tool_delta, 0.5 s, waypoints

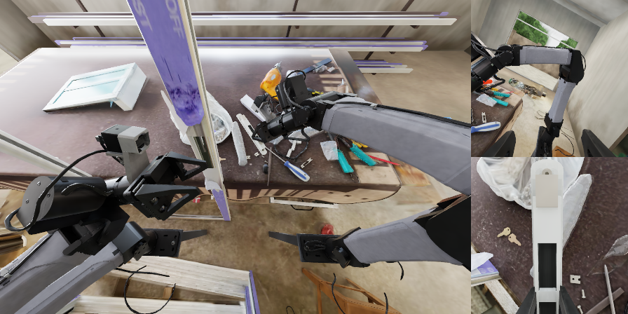R 76 408 306, -53 80 28, 76 30 58, 21. L -72 222 78, 97 -23 10, -2 -46 -89, 64. Camera 552, -1 89 46, 100 1 0

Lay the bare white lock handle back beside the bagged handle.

R541575584459476518480 L500499500501500499501
